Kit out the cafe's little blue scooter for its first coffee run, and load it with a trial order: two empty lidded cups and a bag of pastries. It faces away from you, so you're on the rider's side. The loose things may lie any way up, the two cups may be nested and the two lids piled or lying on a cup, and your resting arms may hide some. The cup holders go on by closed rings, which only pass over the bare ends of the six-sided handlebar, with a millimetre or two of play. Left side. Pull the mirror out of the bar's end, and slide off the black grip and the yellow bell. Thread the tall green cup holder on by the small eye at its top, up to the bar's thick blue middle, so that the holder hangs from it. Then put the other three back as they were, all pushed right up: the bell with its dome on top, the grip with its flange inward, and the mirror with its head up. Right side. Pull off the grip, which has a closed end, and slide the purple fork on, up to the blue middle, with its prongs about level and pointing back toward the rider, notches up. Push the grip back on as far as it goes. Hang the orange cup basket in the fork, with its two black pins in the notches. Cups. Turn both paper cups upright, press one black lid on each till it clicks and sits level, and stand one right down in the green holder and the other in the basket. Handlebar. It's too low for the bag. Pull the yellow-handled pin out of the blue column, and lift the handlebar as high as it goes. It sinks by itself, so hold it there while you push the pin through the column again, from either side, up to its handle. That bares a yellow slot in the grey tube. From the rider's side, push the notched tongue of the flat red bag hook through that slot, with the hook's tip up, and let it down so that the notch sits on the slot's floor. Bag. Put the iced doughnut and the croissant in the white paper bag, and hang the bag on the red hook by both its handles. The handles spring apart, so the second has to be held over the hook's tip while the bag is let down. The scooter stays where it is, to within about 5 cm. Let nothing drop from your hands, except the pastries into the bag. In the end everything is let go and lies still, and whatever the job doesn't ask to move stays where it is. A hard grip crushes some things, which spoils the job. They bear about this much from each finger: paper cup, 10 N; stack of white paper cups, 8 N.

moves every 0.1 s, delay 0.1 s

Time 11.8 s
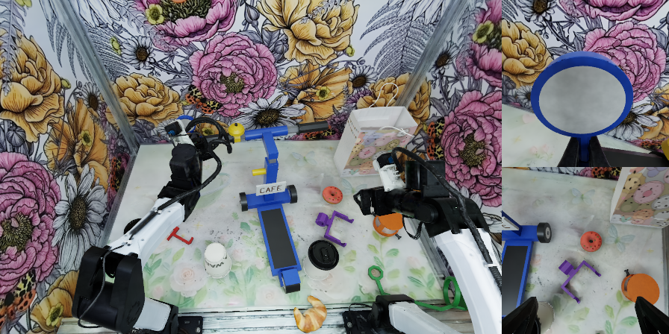C551 R589657350487573567598500520094 L460641395491503600592463510011

L452500491500482501490
L452500491500482501490
L452500491500482501490
L452500491500481501490
L452500491500481501490
L462500492500483501490
L472499494500484502490
L471500494500484502490
L478499495500485502490
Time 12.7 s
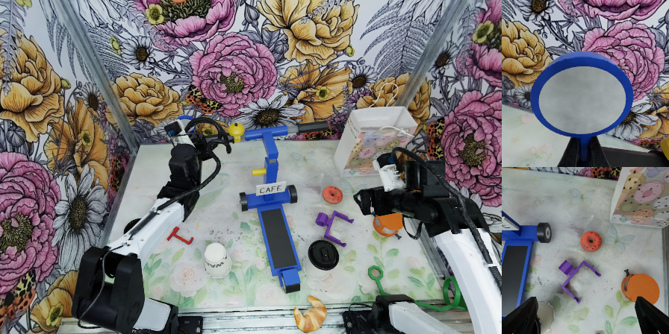C551 R589657350487573567598500520094 L460641395491503600592463510011

L485499496500487503490
L489499497499488503490
L492499498499491503490
L497499499499493503490
